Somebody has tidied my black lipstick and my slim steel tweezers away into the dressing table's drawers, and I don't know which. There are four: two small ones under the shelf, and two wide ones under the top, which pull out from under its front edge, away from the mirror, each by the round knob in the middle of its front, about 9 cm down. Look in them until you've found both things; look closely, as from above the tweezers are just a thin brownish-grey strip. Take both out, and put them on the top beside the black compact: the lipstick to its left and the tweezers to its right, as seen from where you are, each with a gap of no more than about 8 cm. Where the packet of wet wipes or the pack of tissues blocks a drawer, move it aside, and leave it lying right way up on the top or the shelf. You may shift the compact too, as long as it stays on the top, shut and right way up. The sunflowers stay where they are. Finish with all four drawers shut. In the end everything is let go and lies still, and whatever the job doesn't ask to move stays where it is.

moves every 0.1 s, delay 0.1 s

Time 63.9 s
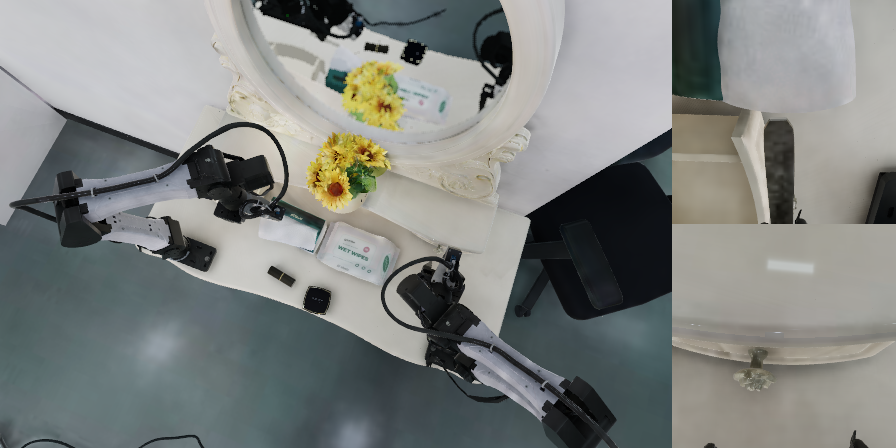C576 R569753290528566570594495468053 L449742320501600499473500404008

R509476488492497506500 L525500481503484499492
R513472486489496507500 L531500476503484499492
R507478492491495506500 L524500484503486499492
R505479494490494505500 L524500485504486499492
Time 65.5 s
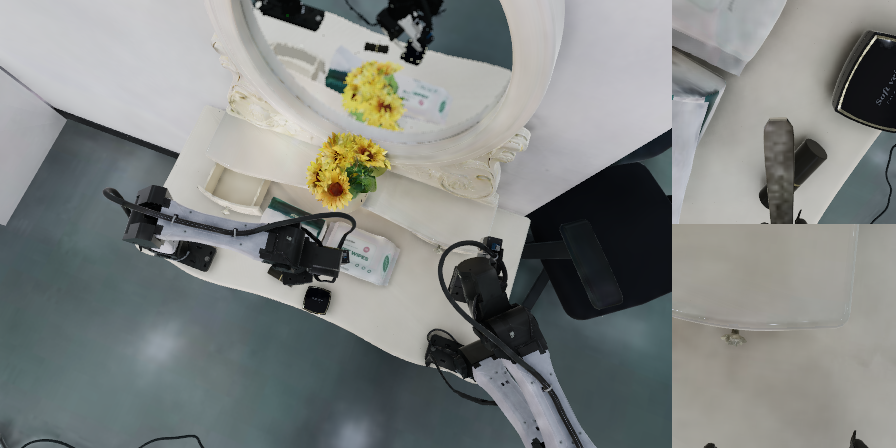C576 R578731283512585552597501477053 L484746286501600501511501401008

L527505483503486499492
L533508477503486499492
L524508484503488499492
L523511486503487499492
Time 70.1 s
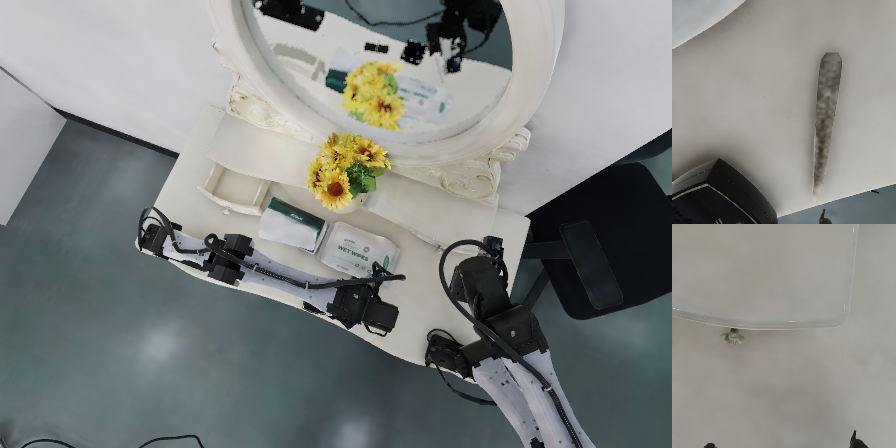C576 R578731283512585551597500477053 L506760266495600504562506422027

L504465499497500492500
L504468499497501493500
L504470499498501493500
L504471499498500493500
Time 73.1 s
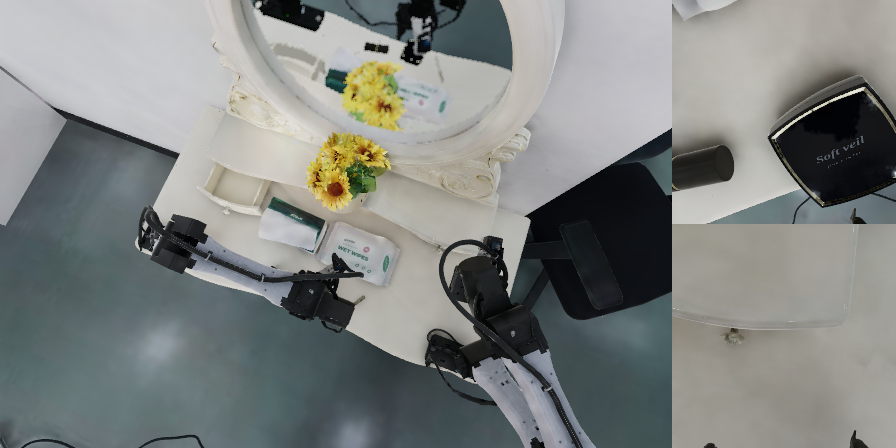C576 R578731283512585551597500477053 L482756274494599515565515426053

L471496518507496496500
L464496521508496496500
L474495517506496495500
L475495519506496495500
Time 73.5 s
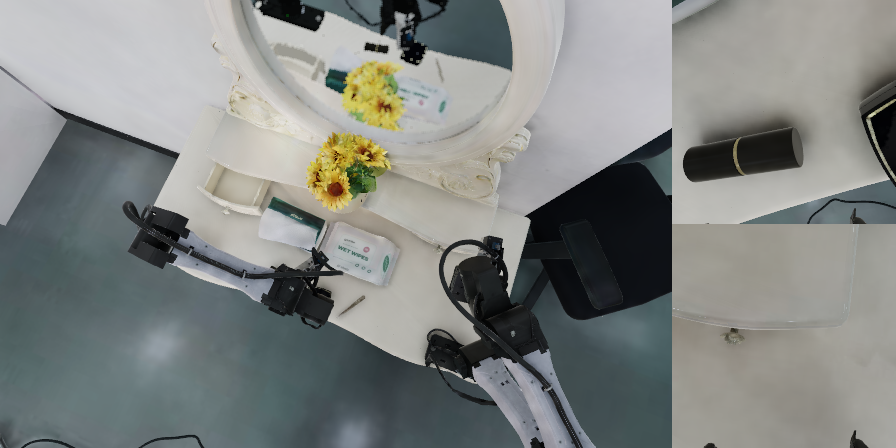C576 R578731283512585551597500477053 L471757279493597521567520428053

L473497522507496495500
L467498526508496496500
L476497520507497496500
L477497522507497495500
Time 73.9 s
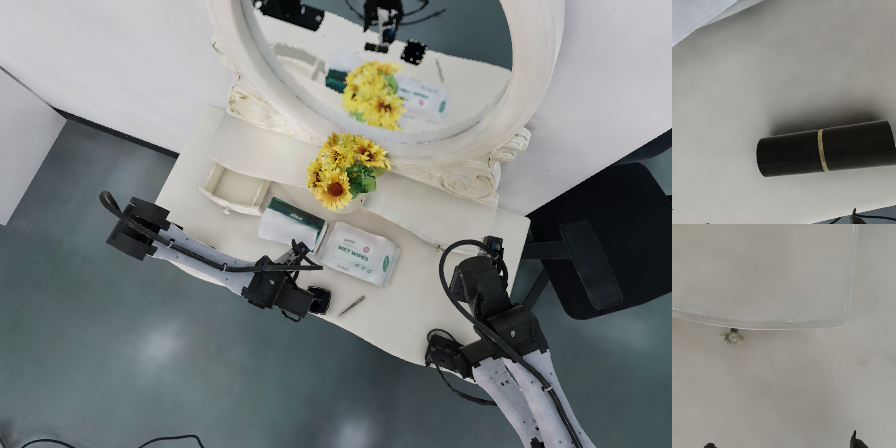C576 R578731283512585551597500477053 L462758285493596527569524432053

L474499526508497495500
L469500530509497495500
L479498524507497495500
L480499526508497495500
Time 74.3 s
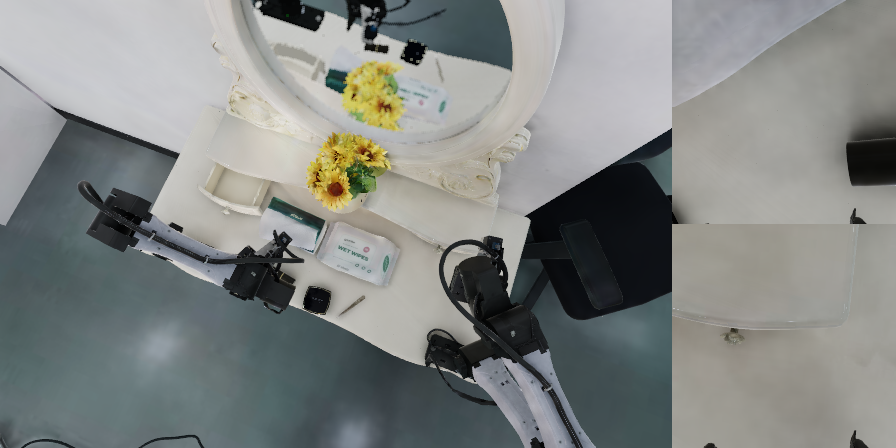C576 R578731283512585551597500477053 L452758293493594534570529435053

L478500530509496495500
L473501535511496494500
L481500529509496494500
L483500531510496493500
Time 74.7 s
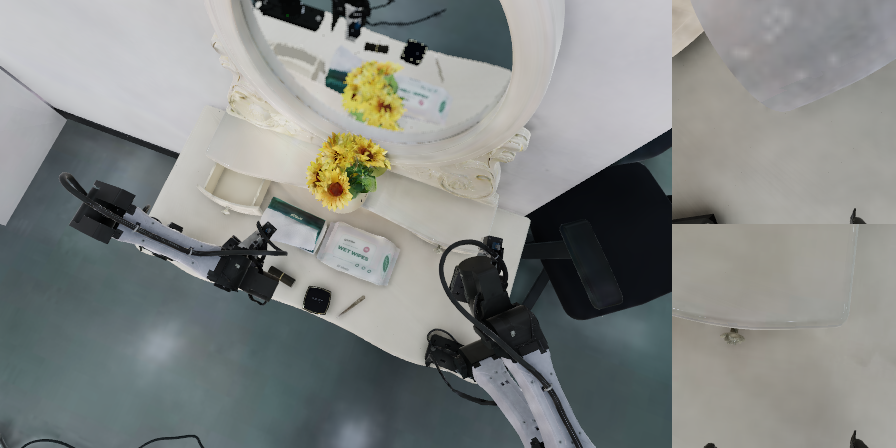C576 R578731283512585551597500477053 L442759302493590542572534439053

L481501535512496493500
L477502540513495493500
L484500532511496493500
L486501533513496492500
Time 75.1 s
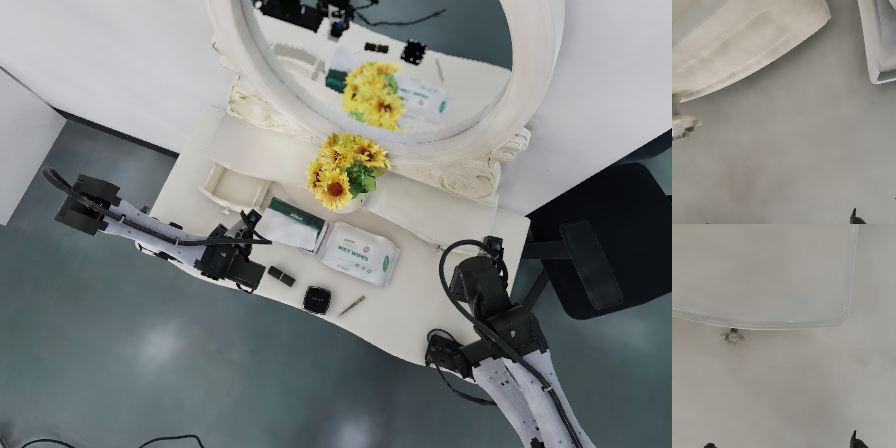C576 R578731283512585551597500477053 L436760310495587550575536445053

L485503537516495490500
L484503537516495490500
L488503534518494489500
L492504531520494487500
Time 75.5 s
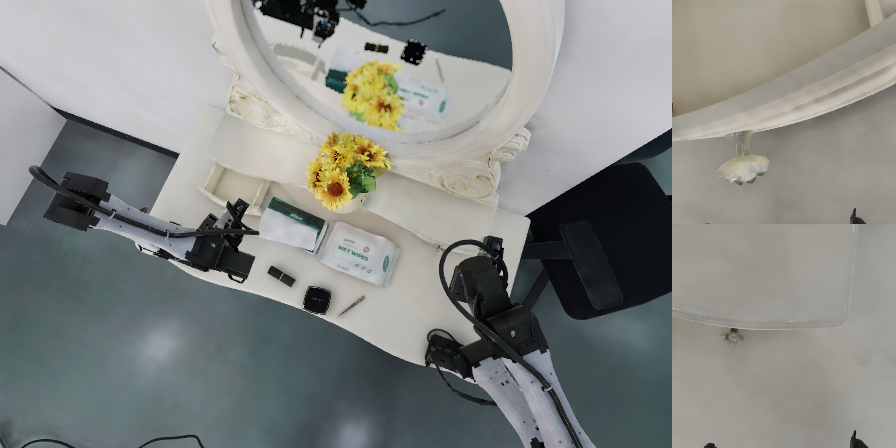C576 R578731283512585551597500477053 L430762321499579562580538454053

L495503525518494488500
L497501519515495490500
L501498514511497492500
L502498512508498495500
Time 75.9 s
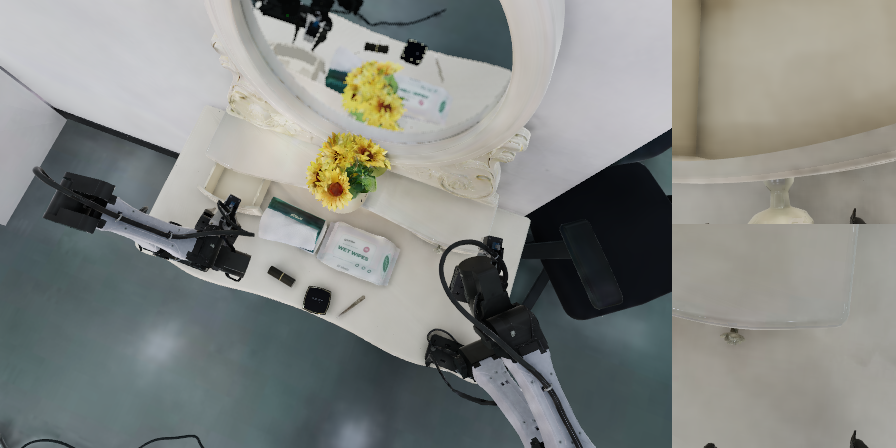C576 R578731283512585551597500477053 L429764326501570571585537463053

L505498519509501495500
L507498526511503495500
L508496537516506497500
L510494543519508498500
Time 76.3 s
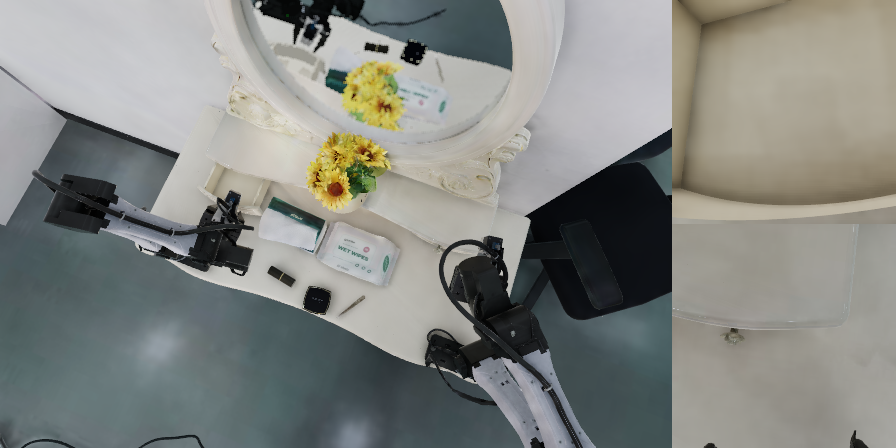C576 R578731283512585551597500477053 L433766332508565575590527466053

L508491545521509502500
L502489541521509508500
L496490530517507512500
L494493523513505514500
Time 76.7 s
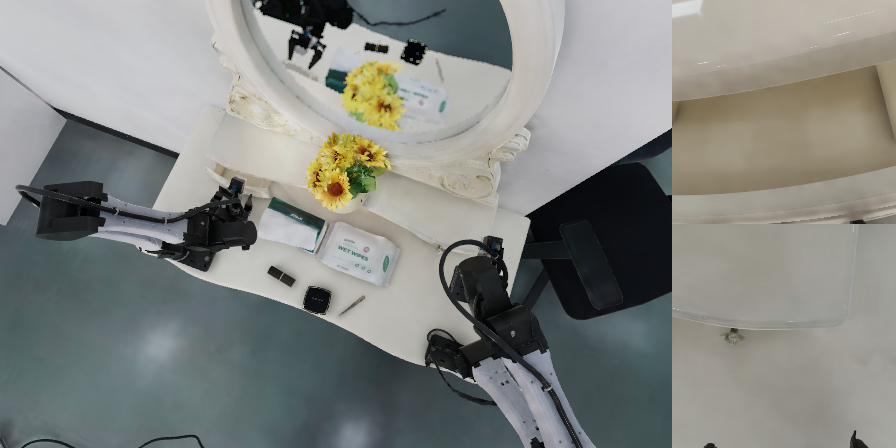C576 R578731283512585551597500477053 L439765344518552583591524465053

L496495520509503511500
L496496516506502509500
L495499513504502509500
L497501511502502507500
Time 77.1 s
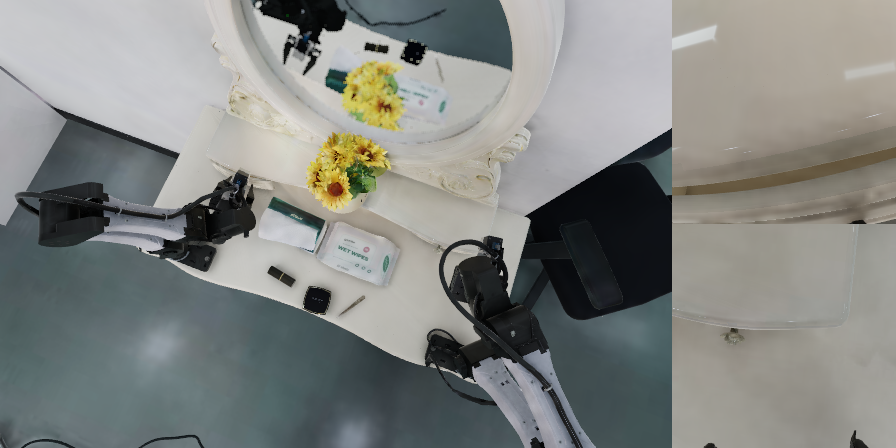C576 R578731283512585551597500477053 L439763349517548586589531465053

L498502508502502505500
L498503507501501505500
L498503507501501504500
L499502507
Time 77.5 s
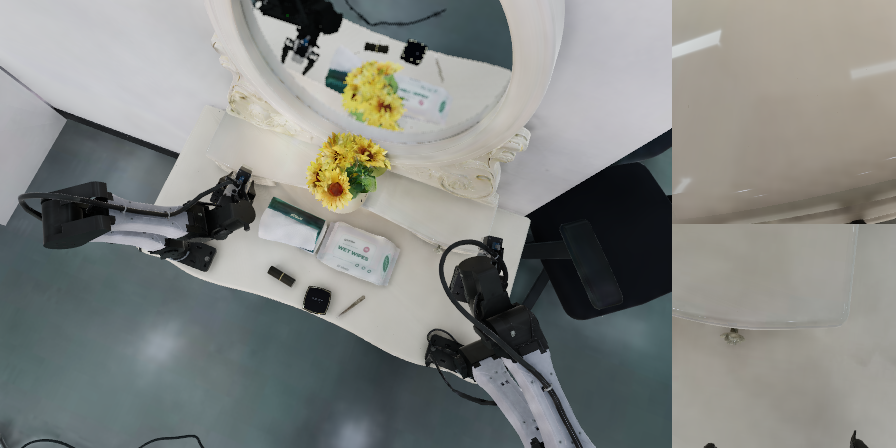C576 R578731283512585551597500477053 L440763352516548586587534465053

L499501507
L499501506
L498502504
L498502502
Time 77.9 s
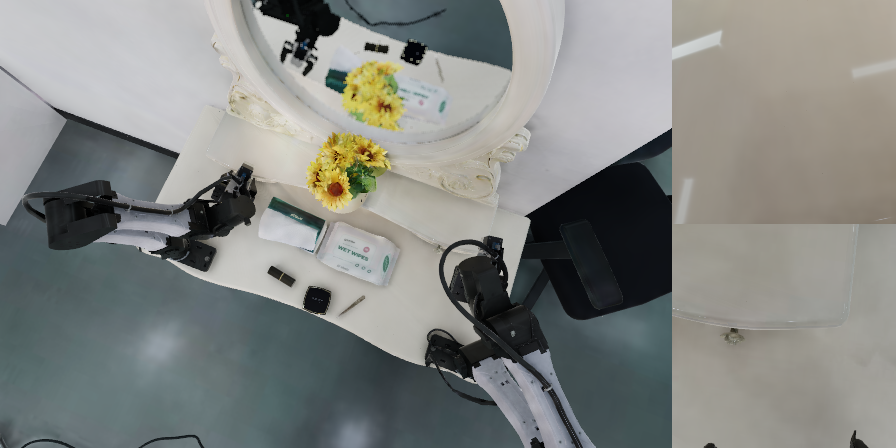C576 R578731283512585551597500477053 L440763353516548586587535464053

L498501502
L498500502
L499499502
L499499502
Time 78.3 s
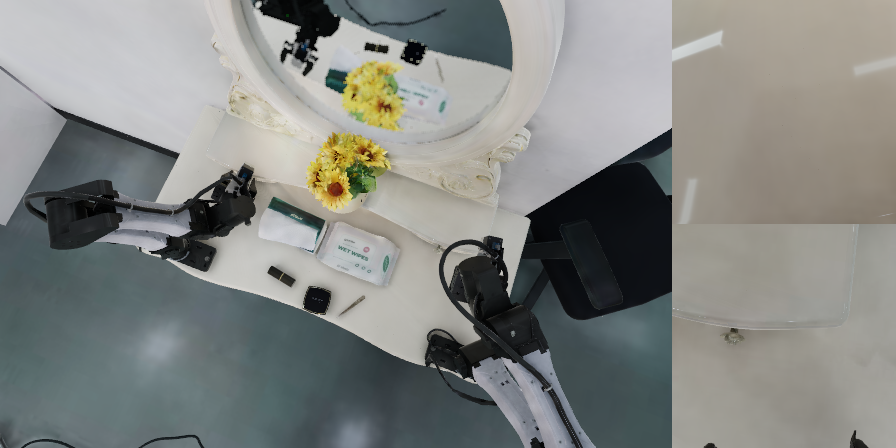C576 R578731283512585551597500477053 L440764353516548586586536464053

L499499502
L499499502
L499499502
L499499502
L500498502
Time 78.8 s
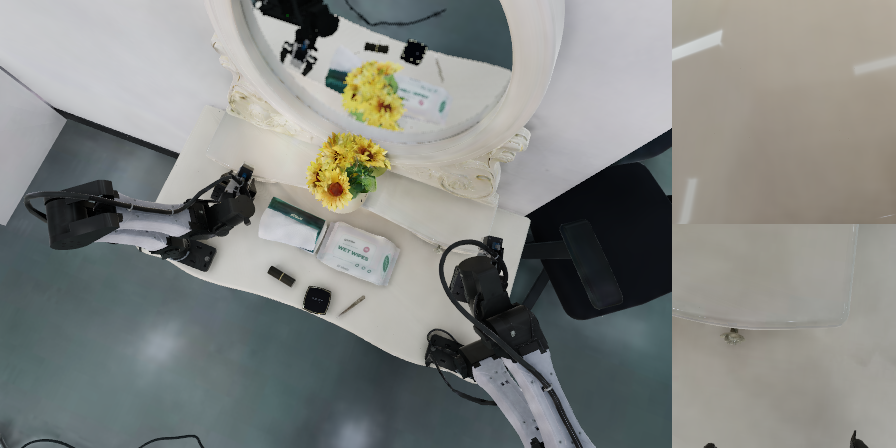C576 R578731283512585551597500477053 L440764354516548586586536464053

L500498501
L500498501
L500498502
L500498502
L499496497
L498495493
L496488481500499498500
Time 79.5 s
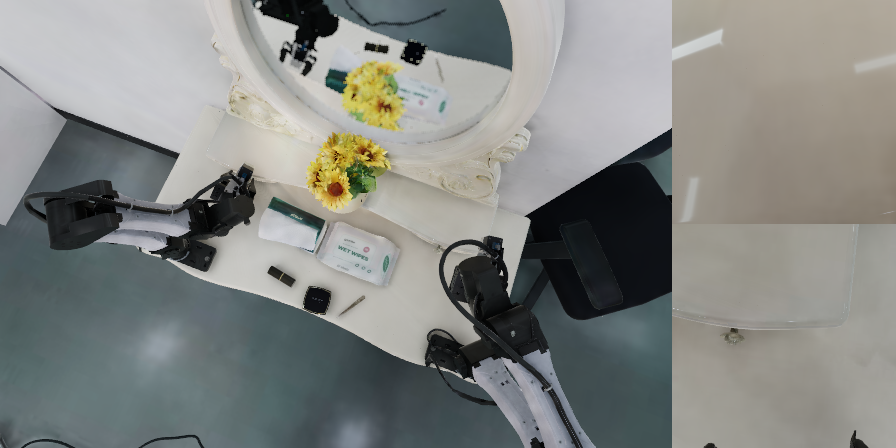C576 R578731283512585551597500477053 L438765353515550586585538463053

L496480472500499495500
L497465471496497487500
L498454474492494481500
L493451483486494478500
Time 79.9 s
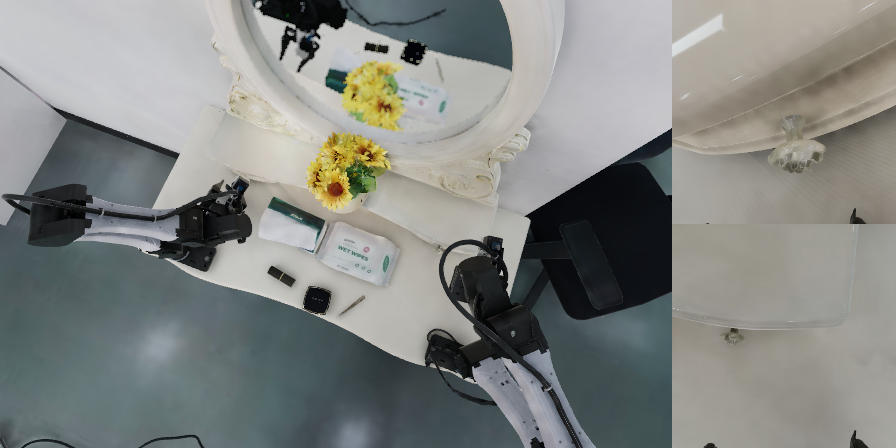C576 R578731283512585551597500477053 L432761343511556582578546458053

L490455490480494478500
L484460498475498482500
L481463502473502488500
L485463501473509494500
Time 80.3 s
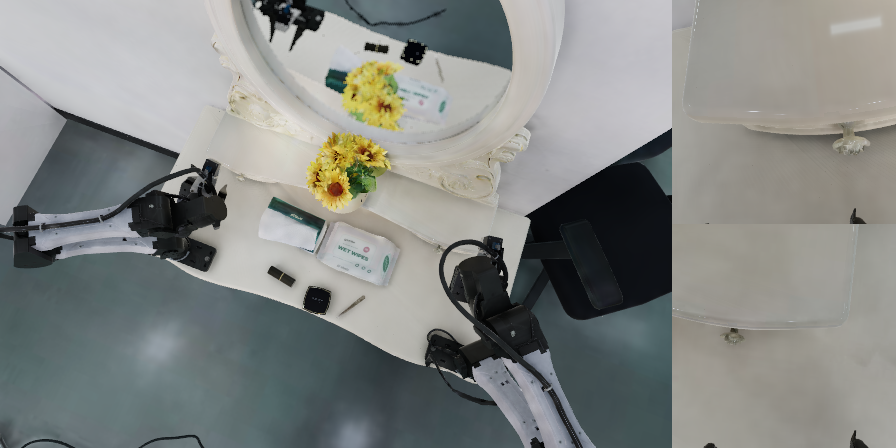C576 R578731283512585551597500477053 L422744344514570571593516466053

L494461497474516495500
L507465494479520495500
L515472492484521494500
L518483491491518495500
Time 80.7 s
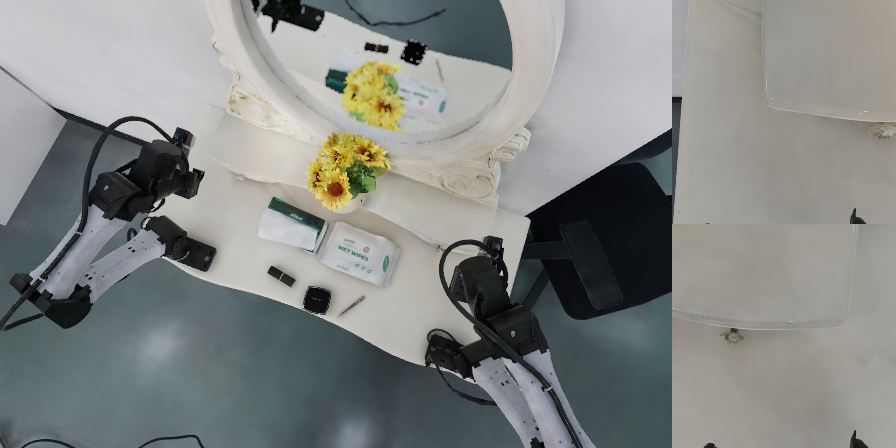C576 R578731283512585551597500477053 L417734345517584551592505460053

L514489493496512495500
L510493495499508496500
L506493497500505497500
L505493498500503498500
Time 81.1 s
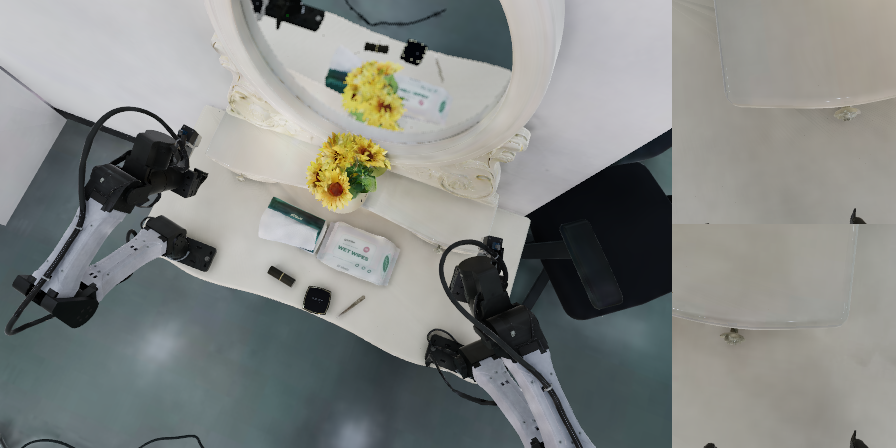C576 R578731283512585551597500477053 L419733344523586546588502452053

L504493498
L503494499
L502497499
hold
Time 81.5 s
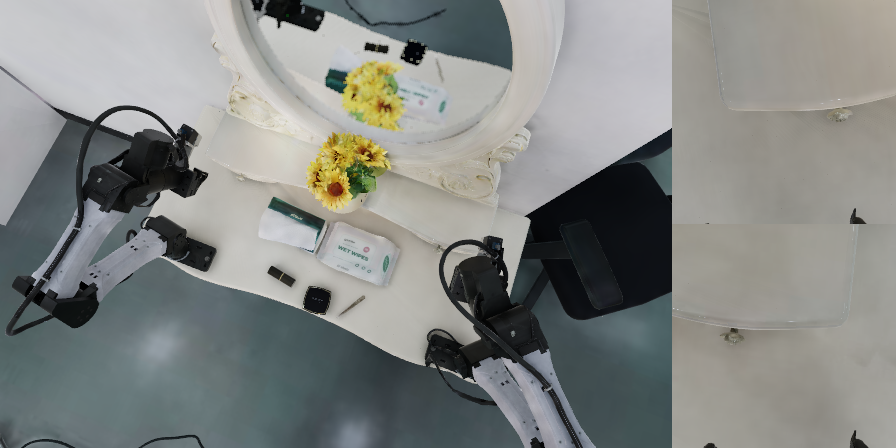C576 R578731283512585551597500477053 L420731344525585546587500451053

hold
hold
hold
hold
hold
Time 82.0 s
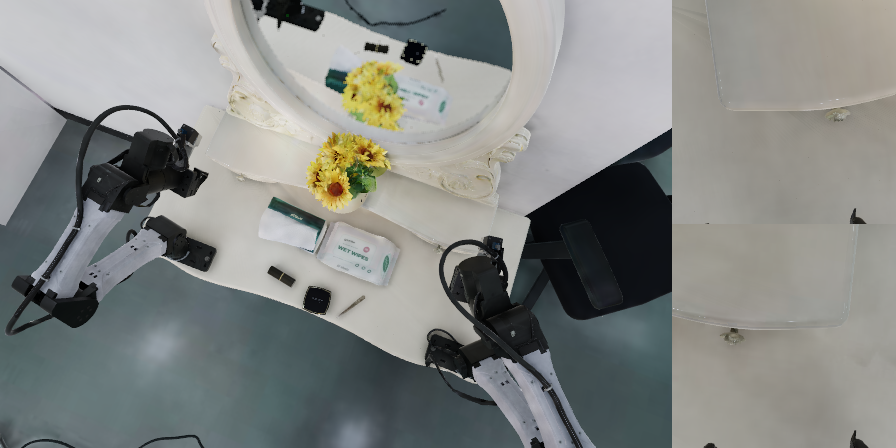C576 R578731283512585551597500477053 L420731344526585546587500451053

hold
hold
hold
hold
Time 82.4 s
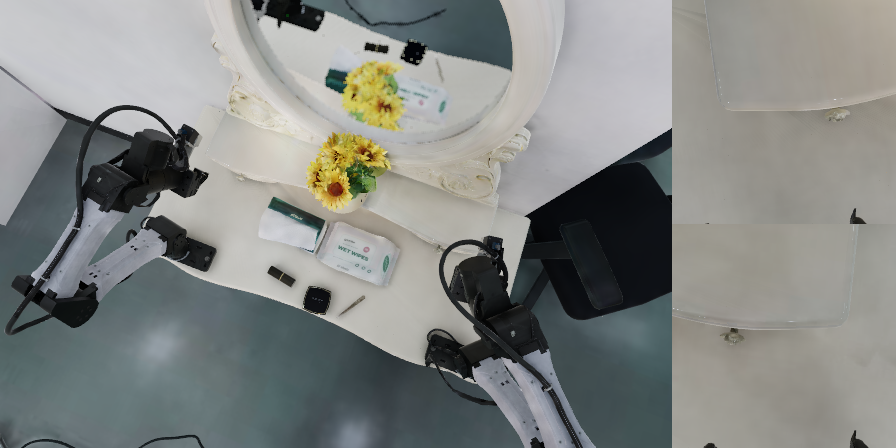C576 R578731283512585551597500477053 L420731344526585546587500451053

hold
hold
hold
hold
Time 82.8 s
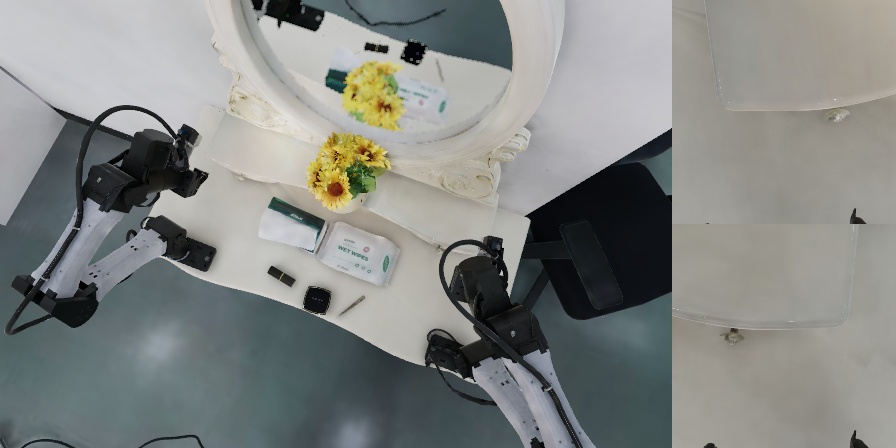C576 R578731283512585551597500477053 L420731344526585546587500451053

done
